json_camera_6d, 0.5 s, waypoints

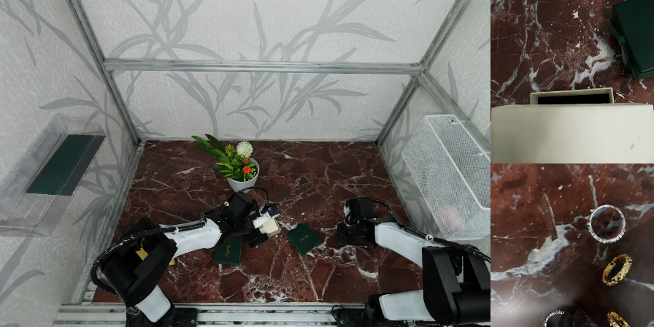R 359 263 916, 2 35 93, 100 8 -5, 3. L 56 205 877, 58 15 80, 38 83 -42, 87. Camera 885, 1 -63 -77
{"right": {"position": [0.359, 0.263, 0.916], "rotation": [0.092, -0.932, 0.352, 0.996, 0.078, -0.054], "gripper": 0.003}, "left": {"position": [0.056, 0.205, 0.877], "rotation": [0.726, -0.545, -0.419, 0.376, 0.825, -0.421], "gripper": 0.087}}

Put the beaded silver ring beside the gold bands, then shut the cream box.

{"right": {"position": [0.360, 0.257, 0.909], "rotation": [0.091, -0.932, 0.350, 0.996, 0.077, -0.055], "gripper": 0.024}, "left": {"position": [0.067, 0.211, 0.892], "rotation": [0.716, -0.557, -0.420, 0.390, 0.819, -0.421], "gripper": 0.085}}
